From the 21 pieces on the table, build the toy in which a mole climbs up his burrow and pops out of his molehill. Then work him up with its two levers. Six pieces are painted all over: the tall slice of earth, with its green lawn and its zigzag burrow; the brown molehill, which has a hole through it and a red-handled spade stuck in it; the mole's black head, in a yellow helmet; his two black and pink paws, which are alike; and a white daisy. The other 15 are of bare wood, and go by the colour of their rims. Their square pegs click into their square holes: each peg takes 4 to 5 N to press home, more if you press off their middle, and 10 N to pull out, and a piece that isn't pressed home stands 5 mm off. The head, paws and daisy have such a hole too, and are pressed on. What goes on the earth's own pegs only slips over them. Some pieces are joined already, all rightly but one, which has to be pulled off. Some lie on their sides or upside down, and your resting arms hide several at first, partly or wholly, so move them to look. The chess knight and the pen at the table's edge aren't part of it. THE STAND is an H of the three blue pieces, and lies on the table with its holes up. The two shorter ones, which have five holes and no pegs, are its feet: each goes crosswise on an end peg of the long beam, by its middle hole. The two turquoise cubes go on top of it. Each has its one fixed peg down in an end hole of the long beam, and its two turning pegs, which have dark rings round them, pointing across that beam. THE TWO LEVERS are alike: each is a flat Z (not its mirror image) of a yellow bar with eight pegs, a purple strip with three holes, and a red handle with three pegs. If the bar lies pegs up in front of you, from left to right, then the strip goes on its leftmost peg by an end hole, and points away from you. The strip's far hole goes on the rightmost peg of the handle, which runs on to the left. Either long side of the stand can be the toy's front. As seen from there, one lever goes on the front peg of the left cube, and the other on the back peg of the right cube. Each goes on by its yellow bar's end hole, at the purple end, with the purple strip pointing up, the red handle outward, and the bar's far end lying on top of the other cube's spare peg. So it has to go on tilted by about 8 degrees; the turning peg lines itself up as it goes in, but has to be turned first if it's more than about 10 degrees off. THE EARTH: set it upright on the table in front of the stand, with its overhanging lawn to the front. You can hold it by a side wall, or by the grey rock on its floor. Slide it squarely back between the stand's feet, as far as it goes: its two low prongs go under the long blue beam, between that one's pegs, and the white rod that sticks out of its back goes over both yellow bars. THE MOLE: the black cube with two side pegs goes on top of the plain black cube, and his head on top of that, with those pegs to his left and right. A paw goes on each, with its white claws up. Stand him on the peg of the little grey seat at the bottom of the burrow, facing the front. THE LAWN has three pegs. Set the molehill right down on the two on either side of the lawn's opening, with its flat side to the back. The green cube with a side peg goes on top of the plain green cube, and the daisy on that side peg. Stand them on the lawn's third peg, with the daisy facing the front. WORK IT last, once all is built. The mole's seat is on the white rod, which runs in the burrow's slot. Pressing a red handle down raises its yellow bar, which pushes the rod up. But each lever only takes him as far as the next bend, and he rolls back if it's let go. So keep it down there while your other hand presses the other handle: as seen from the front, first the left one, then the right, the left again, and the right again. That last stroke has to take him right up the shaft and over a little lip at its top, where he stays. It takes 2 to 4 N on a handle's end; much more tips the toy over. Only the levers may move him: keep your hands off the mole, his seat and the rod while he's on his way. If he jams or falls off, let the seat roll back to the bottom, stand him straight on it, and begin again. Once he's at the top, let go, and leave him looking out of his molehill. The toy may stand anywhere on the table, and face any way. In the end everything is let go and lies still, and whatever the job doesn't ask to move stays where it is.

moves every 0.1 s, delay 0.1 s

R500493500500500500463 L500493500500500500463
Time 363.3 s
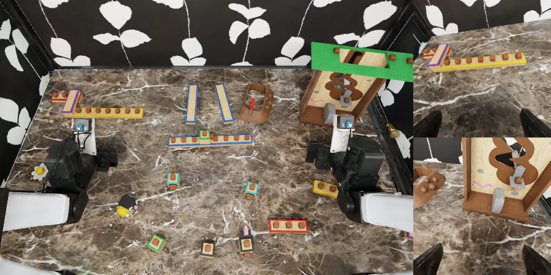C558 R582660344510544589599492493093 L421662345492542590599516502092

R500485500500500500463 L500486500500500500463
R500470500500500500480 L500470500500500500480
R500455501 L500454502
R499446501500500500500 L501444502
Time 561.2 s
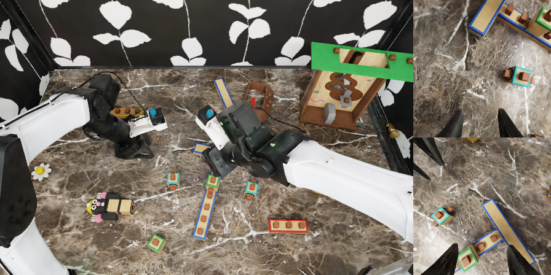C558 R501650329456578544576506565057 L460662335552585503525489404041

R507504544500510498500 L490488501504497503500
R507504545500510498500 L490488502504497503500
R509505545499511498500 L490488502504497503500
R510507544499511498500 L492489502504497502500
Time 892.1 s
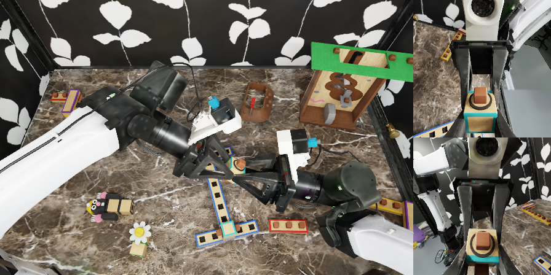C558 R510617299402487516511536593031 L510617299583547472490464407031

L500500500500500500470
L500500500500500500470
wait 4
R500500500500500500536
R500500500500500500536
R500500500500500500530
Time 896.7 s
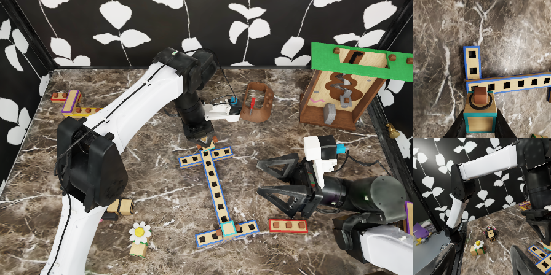C558 R522618297402486516510537592065 L497656338527596488520482404031

L492519501497500503490
L492515501497500503490
L492513501497500503490
L492512501497500503490
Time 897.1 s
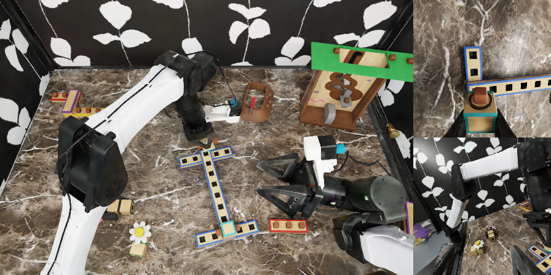C558 R522618297402486516510537592065 L498657338527596488520482404031

L492512500497500503490
L492512500497500503490
L492512500497500503490
L491512500497500503490
L491512500497500503490
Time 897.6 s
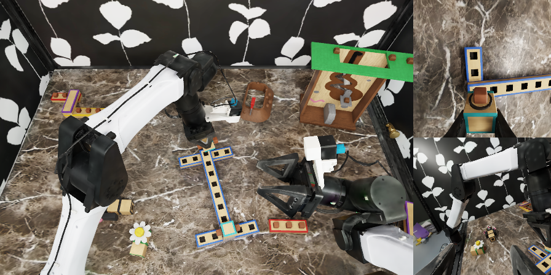C558 R522618297402486516510537592065 L498658339527596488520482404031

L492511500497500503490
L494510500497500503490
L494509499497500503490
L494509499497500503490
L495509499497500502490
L495509499497500502490
L495509499497500502490
L495509499497500502490
L495509499497500502490
L495508499497500502490
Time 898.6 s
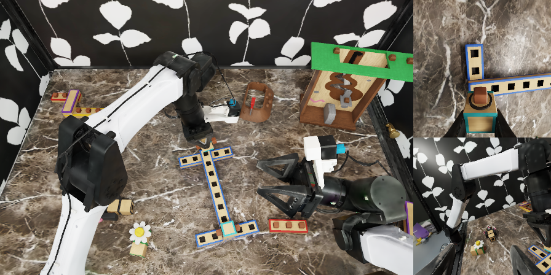C558 R522618297402486516510537592065 L497658339526596487520482404031

L496506499498500502490
L497503498
L498500498
L499499498
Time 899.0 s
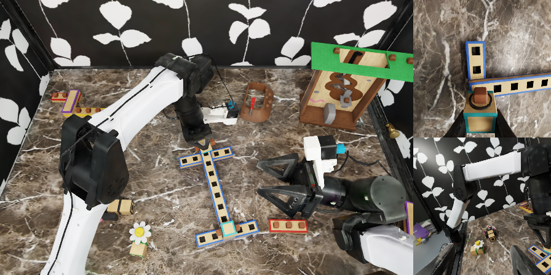C558 R522618297402486516510537592065 L496661339525596486521481404031

L499499498
L499499498
L499499498
L499499498
L499499498
L499499498
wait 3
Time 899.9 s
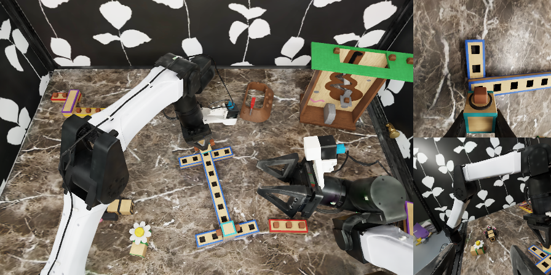C558 R522618297402486516510537592065 L495661339524596486521480404031

L501503498499500499490
L501507497
L501507497
L504506500
L506503503502499497490
L507502503502499497490
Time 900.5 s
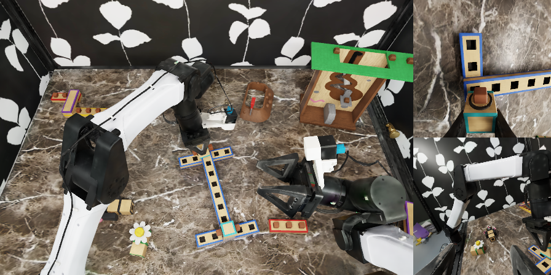C558 R522618297402486516510537592065 L494664337523596483521478405031

L507503502502499497490
L507505501502499497490
L507504501501499497490
L506503502
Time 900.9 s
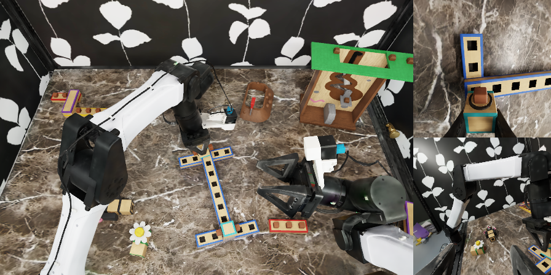C558 R522618297402486516510537592065 L494664337523596484521479405031

L506503502
L506503502
L507503502
L507503502
L507503502
L507503502
L507503502
L507503502
L506503501
L504503501
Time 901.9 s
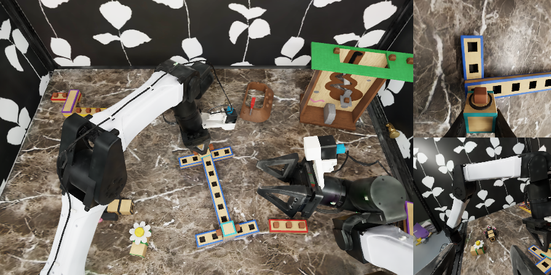C558 R522618297402486516510537592065 L495664338524596485521479405031

L502501500
L502501499
L502501499
L502501499
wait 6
L498503500499500500490
L494504501499500501490
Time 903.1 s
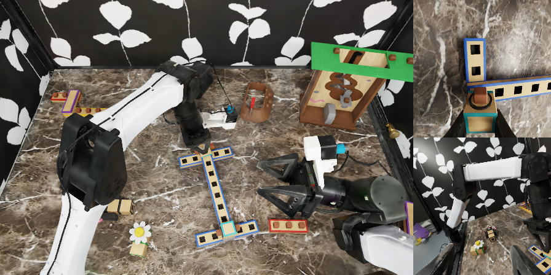C558 R522618297402486516510537592065 L496665338525596485522479405031

L491504503500503502490
L490504504500506503490
L489504505501507503490
L487504505501498505490
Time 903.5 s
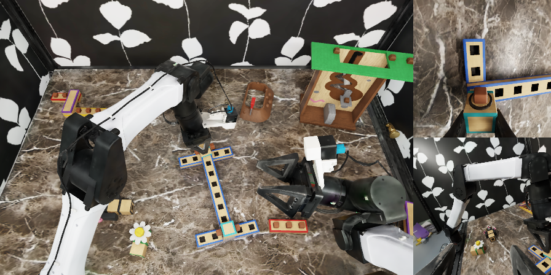C558 R522618297402486516510537592065 L496665338526595484520479404031

L485504505502489505490
L486505506502496506490
L487505507502506506490
L488505506502503506490
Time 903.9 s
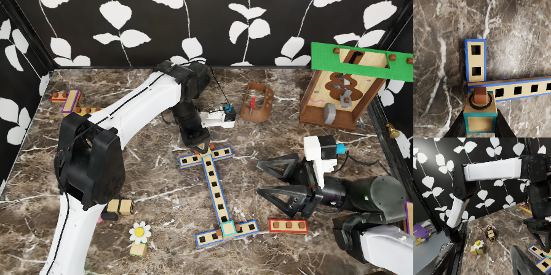C558 R522618297402486516510537592065 L495665338528595484522478405031

L487506504502495506490
L487506503503496506490
L488505504503499506490
L489505505503501506490
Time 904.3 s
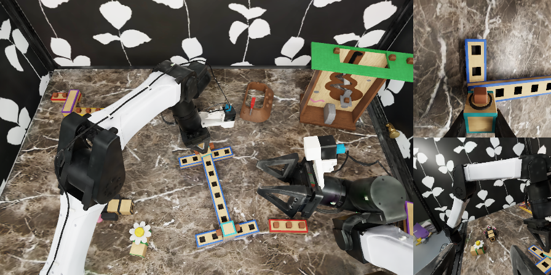C558 R522618297402486516510537592065 L495665338528595484523477405031

L489505505503501506490
L489505505503501506490
L489505505503501507490
L489505505503501507490
L489505505503501506490
L489505505503501506490
L489505505503501506490
L489505505503501506490
L489505505503501506490
L489505505503501506490
L489505505502501506490
L489505505502501506490
L492505503502501506490
L495505501501501505490
L491505504501504506490
L488505506502506507490
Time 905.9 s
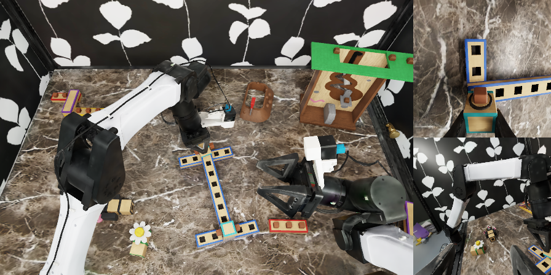C558 R522618297402486516510537592065 L495665339528595484522478405031

L486505507502507508490
L483505506502498508490
L481505506502488508490
L481505506502488508490
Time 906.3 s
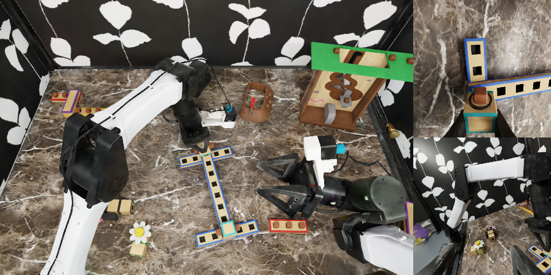C558 R522618297402486516510537592065 L495665339526595484519478404031

L483504507503497507490
L484504507502507508490
L484504507502502507490
L484505506502495507490
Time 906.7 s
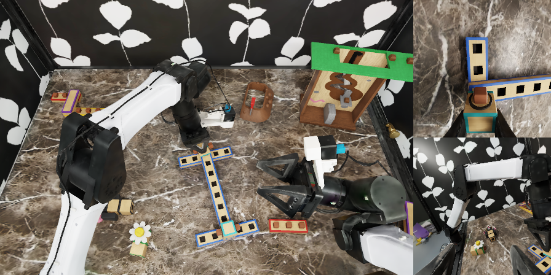C558 R522618297402486516510537592065 L495665339526595484521478405031

L484504506503495507490
L485504507503498507490
L485504507503499507490
L485504507503499507490
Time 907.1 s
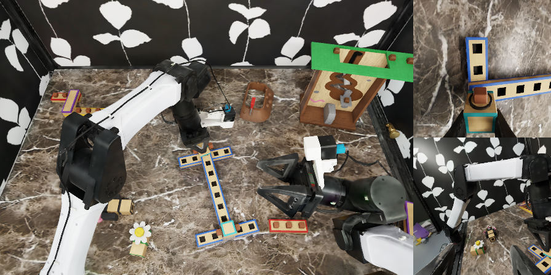C558 R522618297402486516510537592065 L495665339526595484522478405031

L485504507502499507490
L485504507502499507490
L485504507502499507490
L485504507503499507490
L485504507503499507490
L485504506502499507490
L485504507502499507490
L485504507502499507490
L486504506502499507490
L486504506502499507490
L486504506503499506490
L488507504503499509490
L491509503504499511490
L493510501507499515490
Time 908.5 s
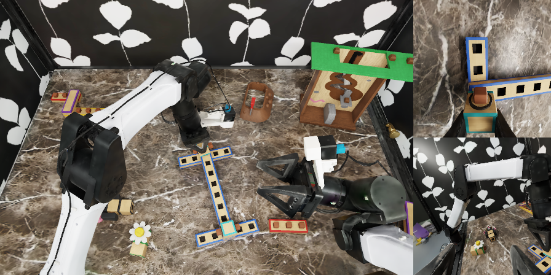C558 R522618297402486516510537592065 L494665339526595484522479405031

L494510500509499520490
L495511500511499522490
L496512499511499522490
L495512499509499519490
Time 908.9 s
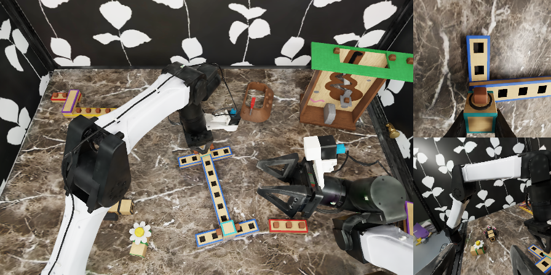C558 R522618297402486516510537592065 L495665339514599492524489404031

L495512499506498515490
L494520497501498511490
L493528494497499509490
L492534490496499511490
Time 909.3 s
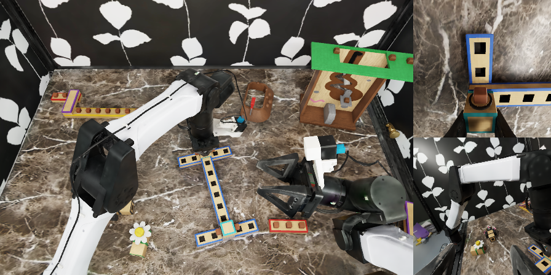C558 R522618297402486516510537592065 L496667338502600499524498403031

L490542487494499514490
L488541488491499509490
L486541489487498503490
L487541488489499505490
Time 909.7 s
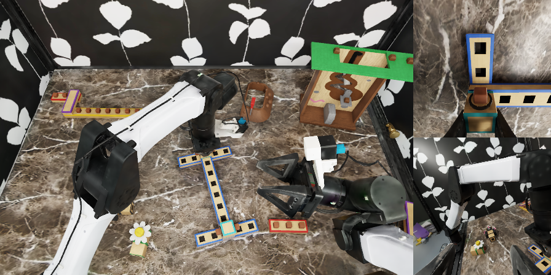C558 R522618297402486516510537592065 L496667338500600500524500403031

L488541488491499507490
L493520494495499504490
L498499501500499500490
L498500500
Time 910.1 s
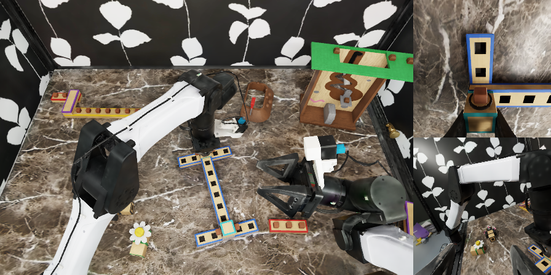C558 R522618297402486516510537592065 L496667338501600500524500403031

L498501500
L498501500
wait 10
L499500500499499500527
L499500500499499500527
L499500500499499500523
L501497499
L503484498
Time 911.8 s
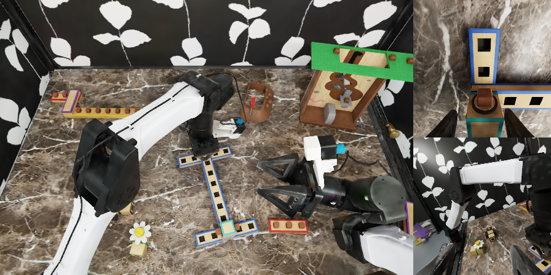C558 R522618297402486516510537592065 L494669339499600500525500403056

L504475498
L500461499501499498500
L497451500502498497500
L481459503503494496500
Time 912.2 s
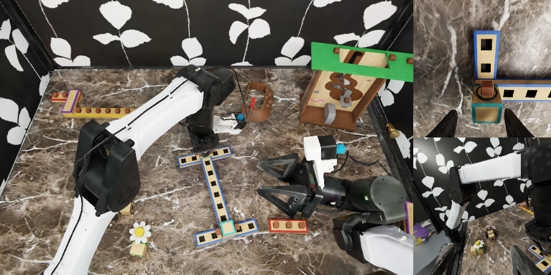C558 R522618297402486516510537592065 L495663340500600501525501403056

L467468506504490495500
L469475505504490495500
L472472512509489492500
L477471518513489490500
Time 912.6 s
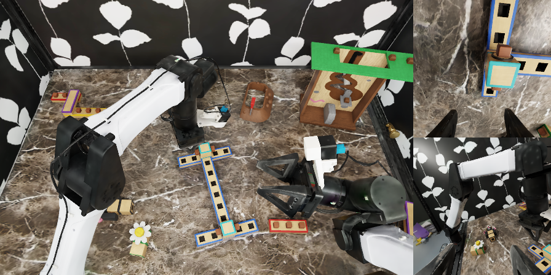C558 R522618297402486516510537592065 L483660341499600499534500406056

L475473517513488489500
L472473521515487489500
L471473524515486488500
L473474523515487488500
